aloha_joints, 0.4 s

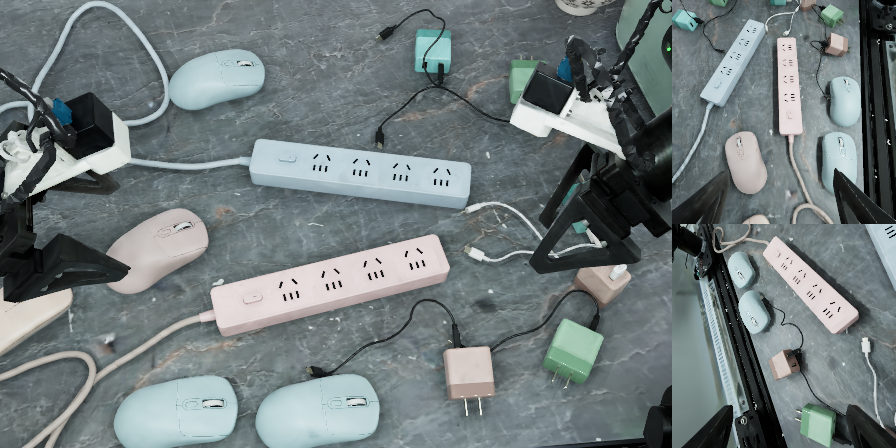R joints -8 84 57 -82 -41 -68, 186 -216 148, -17 68 -71, 76 -38 -53, 79. L joints -13 69 52 -55 42 63, 209 142 178, 8 -70 -71, -99 -13 2, 80. Camera -119 -12 724, 50 -4 -87, -9 -100 0
[-0.219, 1.211, 0.915, -0.968, 0.734, 1.094, 0.88, -0.132, 1.475, 0.995, -1.424, -0.718, -1.192, 0.87]

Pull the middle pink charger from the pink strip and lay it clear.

[-0.221, 1.211, 0.909, -0.973, 0.726, 1.088, 0.89, -0.158, 1.408, 1.017, -1.437, -0.716, -1.162, 0.88]
